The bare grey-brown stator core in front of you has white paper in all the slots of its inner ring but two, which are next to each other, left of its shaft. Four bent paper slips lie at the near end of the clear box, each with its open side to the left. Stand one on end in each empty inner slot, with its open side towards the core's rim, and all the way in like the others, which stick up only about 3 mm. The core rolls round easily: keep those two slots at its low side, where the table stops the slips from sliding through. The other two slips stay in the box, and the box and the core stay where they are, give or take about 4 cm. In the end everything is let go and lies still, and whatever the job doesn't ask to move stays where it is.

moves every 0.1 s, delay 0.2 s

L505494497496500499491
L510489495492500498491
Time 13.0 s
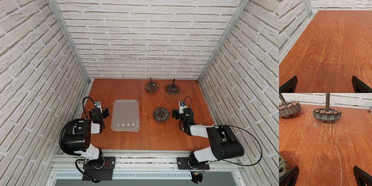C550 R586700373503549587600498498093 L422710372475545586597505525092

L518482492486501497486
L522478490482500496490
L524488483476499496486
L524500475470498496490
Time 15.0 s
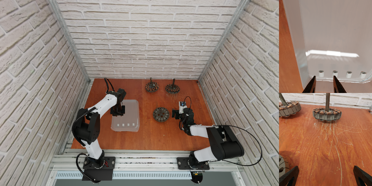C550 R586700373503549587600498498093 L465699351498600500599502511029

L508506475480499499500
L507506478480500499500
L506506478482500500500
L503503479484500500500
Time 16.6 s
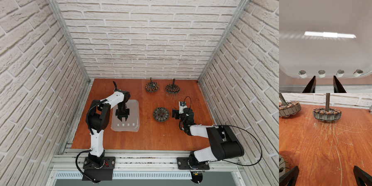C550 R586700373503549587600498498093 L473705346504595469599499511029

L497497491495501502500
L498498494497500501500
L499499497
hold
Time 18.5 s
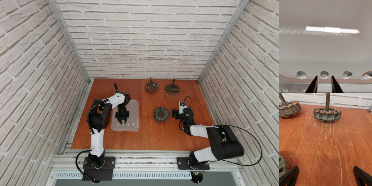C550 R586700373503549587600498498093 L472707342502593462600502509022

L500506501501500500495
L499506501500500500495
L500506501500500500494
L500505501500500500494
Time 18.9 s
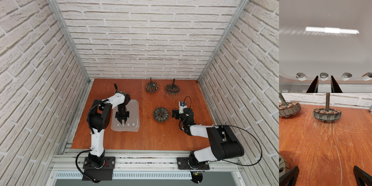C550 R586700373503549587600498498093 L472708342502593463600502509019

L499503500501500500494
L499501500501500500495
L499501500501500501495
L499501500501500501495
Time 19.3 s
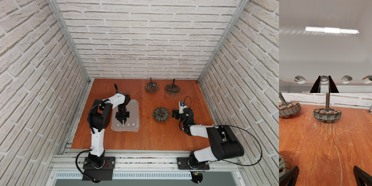C550 R586700373503549587600498498093 L472709342502593462600502509012

hold
L499501500500500500507
hold
hold
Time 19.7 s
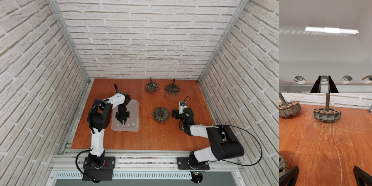C550 R586700373503549587600498498093 L472709342502593463600501509012

hold
L501497506505499500500
L502493512509498500500
L507484516517497499500
L512475519523497498500
L519467525529497497500
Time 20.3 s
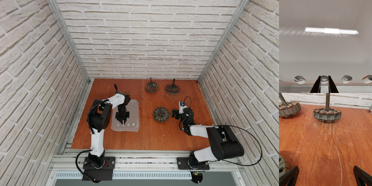C550 R586700373503549587600498498093 L472709342502593464600501510012

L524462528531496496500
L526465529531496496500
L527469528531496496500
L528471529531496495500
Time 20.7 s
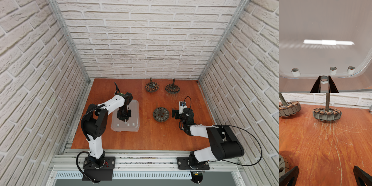C550 R586700373503549587600498498093 L478704345505599488599496509012

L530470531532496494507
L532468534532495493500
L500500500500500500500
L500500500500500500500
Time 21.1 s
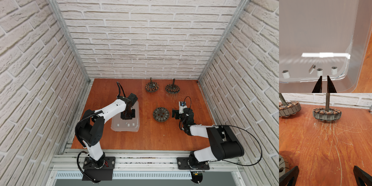C550 R586700373503549587600498498093 L486701347508599511599491507007

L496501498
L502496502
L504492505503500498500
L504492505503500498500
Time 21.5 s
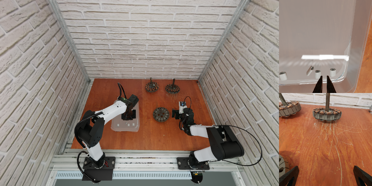C550 R586700373503549587600498498093 L486702346507599512599492507007

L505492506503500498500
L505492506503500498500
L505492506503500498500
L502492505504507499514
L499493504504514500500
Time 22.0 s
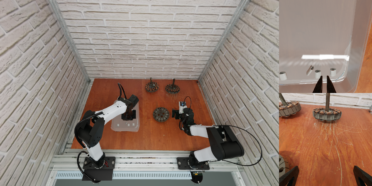C550 R586700373503549587600498498093 L486702346507599512599492507007

L497494502504520500496
L494495500504522501494
L492498497504523501500
L490501496503523502500
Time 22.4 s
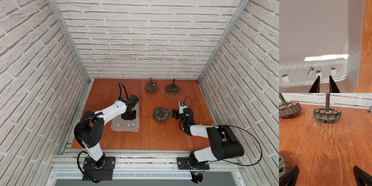C550 R586700373503549587600498498093 L485702347508599513600493495013

L490502497503524502500
L491502498503524502500
L492502498503524501500
L492502498503523501500
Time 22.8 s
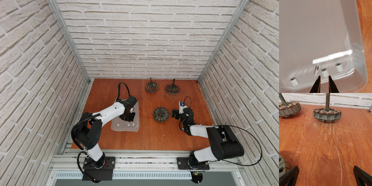C550 R586700373503549587600498498093 L481702346508599513596496473013

L492502499503519501500
L493503499503516500500
L495502500502511499500
L496502500501507499500
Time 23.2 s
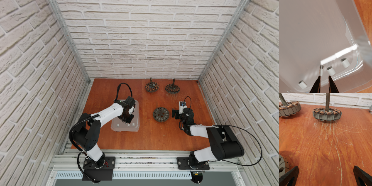C550 R586700373503549587600498498093 L477704345508599513589499454013

L496503500501504499500
L496503498
L496502498
L498499501
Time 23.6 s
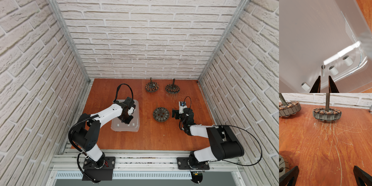C550 R586700373503549587600498498093 L475705345508599513585500448013

L499498502
L499498502
hold
hold
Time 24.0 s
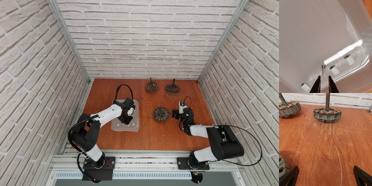C550 R586700373503549587600498498093 L475706345508599513585500447013

hold
hold
hold
hold
